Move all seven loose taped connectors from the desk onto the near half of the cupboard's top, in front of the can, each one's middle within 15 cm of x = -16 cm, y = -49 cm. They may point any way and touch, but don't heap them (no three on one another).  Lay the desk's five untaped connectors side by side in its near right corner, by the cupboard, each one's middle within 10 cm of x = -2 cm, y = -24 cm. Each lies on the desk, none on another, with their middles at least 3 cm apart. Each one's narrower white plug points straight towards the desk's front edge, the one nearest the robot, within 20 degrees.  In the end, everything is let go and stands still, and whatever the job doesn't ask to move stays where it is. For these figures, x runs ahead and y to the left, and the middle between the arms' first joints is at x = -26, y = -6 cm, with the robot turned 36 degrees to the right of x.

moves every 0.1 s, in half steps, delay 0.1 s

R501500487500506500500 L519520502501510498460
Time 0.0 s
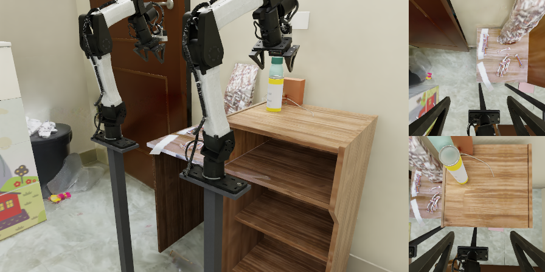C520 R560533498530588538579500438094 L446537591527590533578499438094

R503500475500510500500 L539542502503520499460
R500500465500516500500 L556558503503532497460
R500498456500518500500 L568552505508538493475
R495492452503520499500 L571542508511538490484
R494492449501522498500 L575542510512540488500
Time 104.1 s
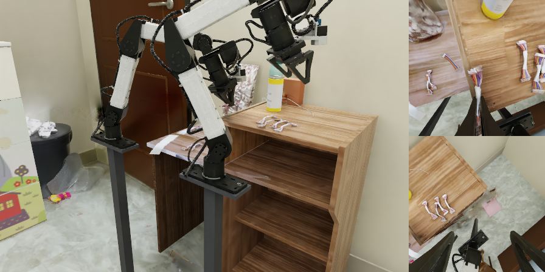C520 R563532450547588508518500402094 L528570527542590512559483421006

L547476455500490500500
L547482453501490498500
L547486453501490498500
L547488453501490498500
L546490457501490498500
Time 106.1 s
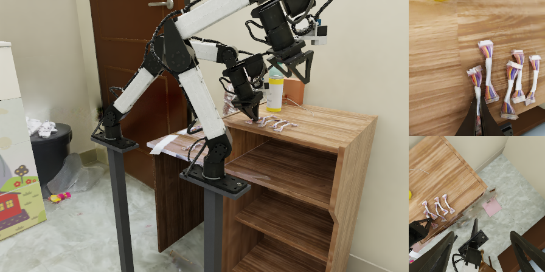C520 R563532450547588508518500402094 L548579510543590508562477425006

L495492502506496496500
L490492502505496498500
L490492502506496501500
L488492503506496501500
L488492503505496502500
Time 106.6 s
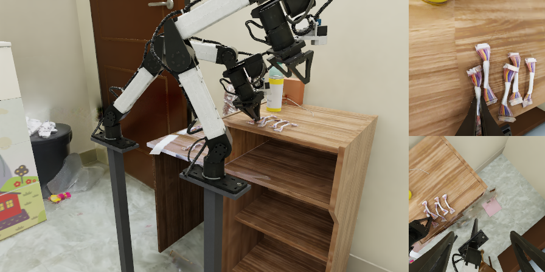C520 R563532450547588508518500402094 L549579510545589508562475425006

L488492503505496502500
L488492503
L488492503
L490492502
L493492501
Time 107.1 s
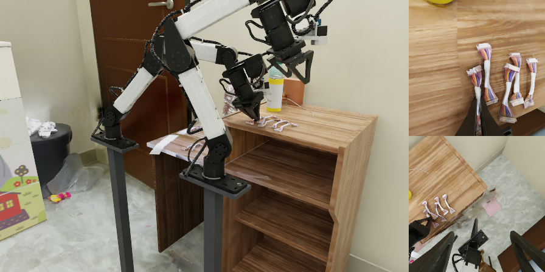C520 R563532450547588508518500402094 L548579510545589511563477426006

L495492502
L496492500
L500492500
L502492501
L503492499
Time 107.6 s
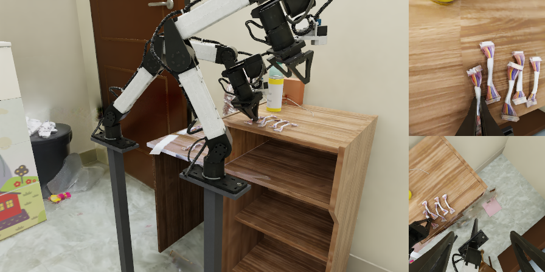C520 R563532450547588508518500402094 L547579510543589511563479426006

L504492500
L505492498
L505492498
L505492498
L505492498
L504494500
L503494499
L503494499
L503494499
L503494499
L503494499
L503494499499500497524
L503494499499500497524
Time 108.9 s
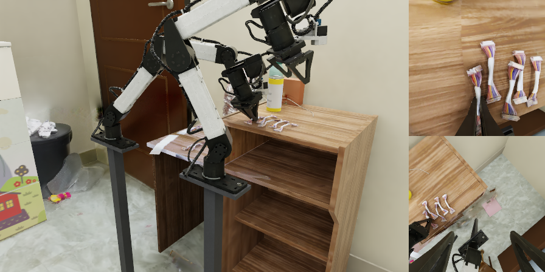C520 R563532450547588508518500402094 L547579510543590511563479426010

L503496499499500497515
hold
L503504499
L503504499
L490480498
L476456494
L457446507502500501500
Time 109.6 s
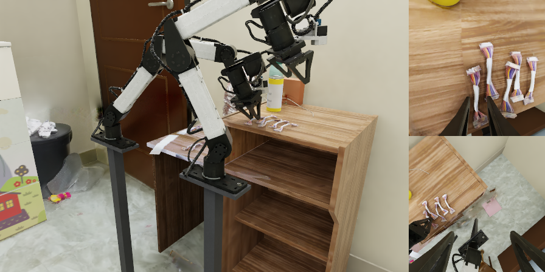C520 R563532450547588508518500402094 L547577510544589511563478426029

L440446521
L430466538506500507500
L425496554508500512500
L430518563510500516500
L433528575512500517500
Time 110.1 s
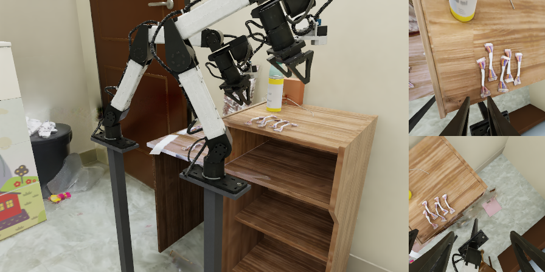C520 R563532450547588508518500402094 L536565513546588511563477426029

L440522578511500514500
L442514575511502509500
L445510572512504508500
L446514570512504508500
L448522571512504508500
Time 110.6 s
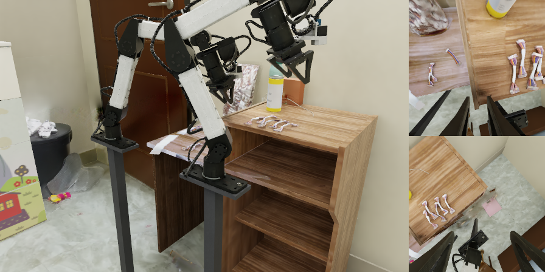C520 R563532450547588508518500402094 L522567526539591516565485426029

L448530571512504508500
L452544568512504508500
L459550565512504508500
L466560559510504507500
L470566557511504505500
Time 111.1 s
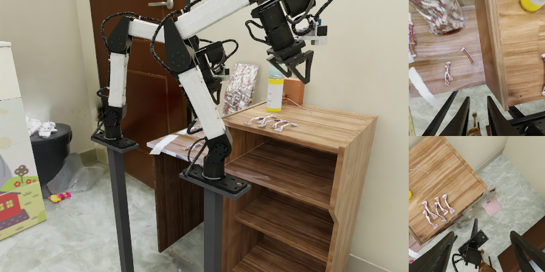C520 R563532450547588508518500402094 L511572538535592520566491426029

L473572556509504504500
L473570554508504501500
L479570552509504500500
L480570550507504499500
L480570548507504499500
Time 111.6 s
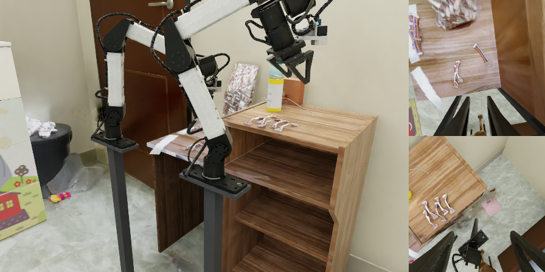C520 R563532450547588508518500402094 L502585548531592523567496426029

L482572549505504498500
L481572546505506498500
L482572545505506498500
L481572542503506499500
L481574542503506499500
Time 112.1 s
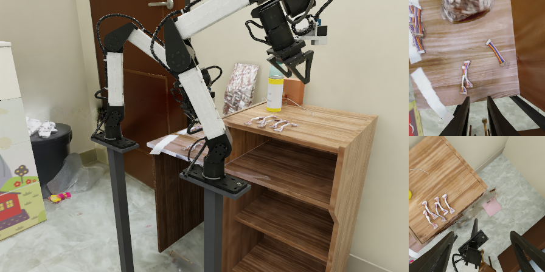C520 R563532450547588508518500402094 L496598556530592526567499426029

L489558528503506499500
L488562525502506501500
L490564522501508503500
L482572525499506506500
L484564517499504508500
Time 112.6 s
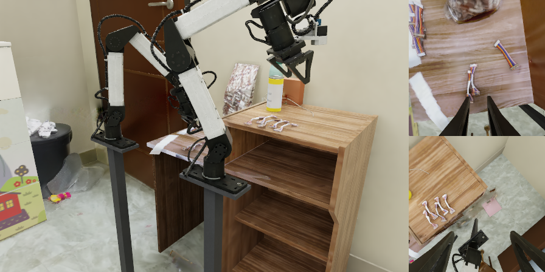C520 R563532450547588508518500402094 L493605562533590528567499426029

L487558509497506507500
L491556505498506505500
L487558505497504507500
L483560503496504509500
L486556502497504507500
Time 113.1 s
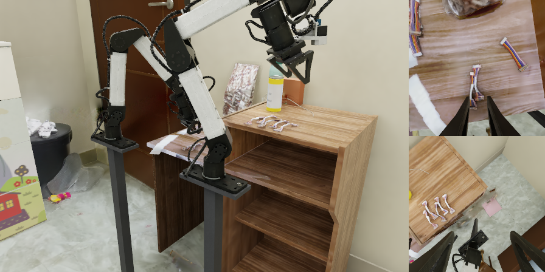C520 R563532450547588508518500402094 L493610564533590528566499425029

L485554504497504507500
L483554503497502507500
L483552503497502507500
L484546502496502509500
L485542500496504509500
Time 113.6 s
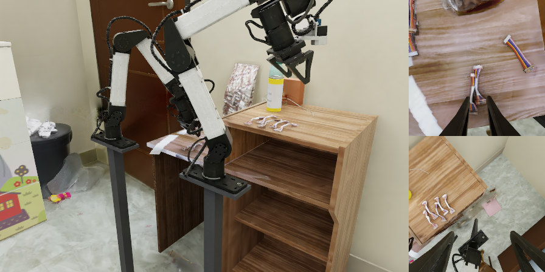C520 R563532450547588508518500402094 L493614565533590529566499425029

L483538499496504509500
L483536499496502509500
L483536499496502509500
L483536499496502509500
L484532497497502507500
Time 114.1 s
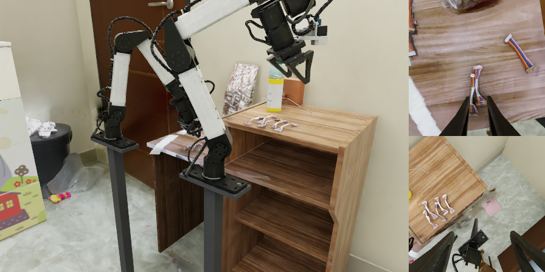C520 R563532450547588508518500402094 L492615565533590528566499425029

L488520497498502505500
L496508498
hold
hold
hold
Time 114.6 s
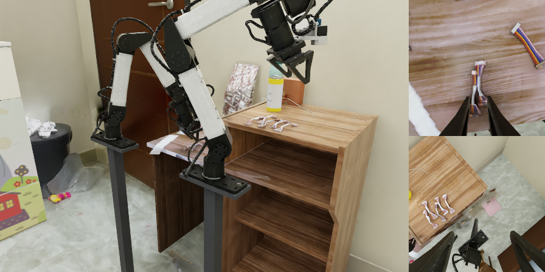C520 R563532450547588508518500402094 L491618564531591527565500424029

hold
L502506505
L503512512500502500500
L504512511
L506506507
L508508501
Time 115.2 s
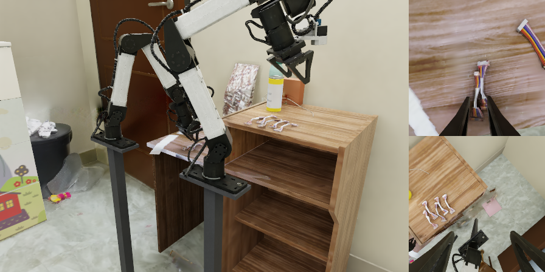C520 R563532450547588508518500402094 L490621566529592526565501424029

L507516499
L504522500
L501522498
L501514498
L503510499
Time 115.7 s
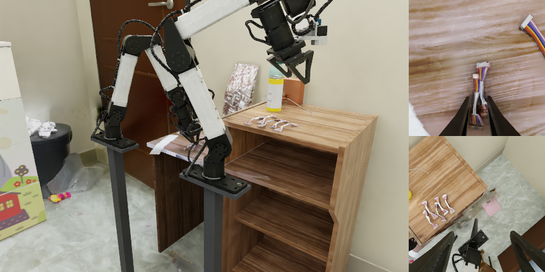C520 R563532450547588508518500402094 L491624566530592526565501424029

L503510499
L501510498
L499510497
L499508497
L499508497
